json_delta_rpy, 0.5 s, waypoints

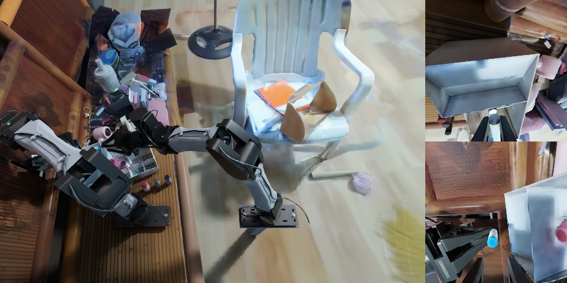R 194 325 191, -9 96 -27, -1 -27 -96, 27. L 160 411 187, 24 -3 -97, 89 39 21, 13. Camera -170 -28 856, 50 0 -87, 0 -100 0

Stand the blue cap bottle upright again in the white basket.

{"right": {"position": {"x": 9.5, "y": 8.7, "z": -0.6}, "rotation": {"roll": 1.1, "pitch": -0.6, "yaw": -1.9}}, "left": {"position": {"x": 0.4, "y": -0.7, "z": -0.5}, "rotation": {"roll": -0.3, "pitch": -0.4, "yaw": 0.1}, "grip": 0.11}}
